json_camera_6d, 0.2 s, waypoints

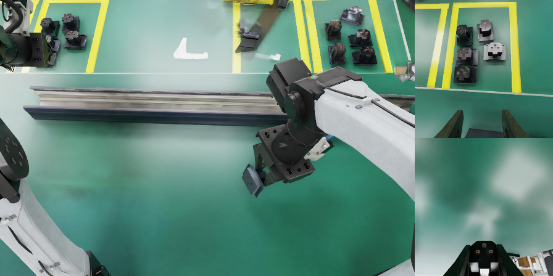R 111 71 663, -29 56 78, 42 80 -43, 31. L -377 -194 774, 0 -21 98, 100 0 0, 45. Camera 699, -6 -44 -89
{"right": {"position": [0.111, 0.071, 0.663], "rotation": [0.862, -0.203, 0.464, 0.419, 0.801, -0.428], "gripper": 0.031}, "left": {"position": [-0.377, -0.194, 0.774], "rotation": [-0.001, -0.978, -0.207, 1.000, -0.002, 0.005], "gripper": 0.045}}

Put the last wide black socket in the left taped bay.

{"right": {"position": [0.107, 0.064, 0.654], "rotation": [0.858, -0.205, 0.471, 0.420, 0.808, -0.413], "gripper": 0.000}, "left": {"position": [-0.377, -0.194, 0.774], "rotation": [0.001, -0.978, -0.207, 1.000, 0.000, 0.005], "gripper": 0.046}}
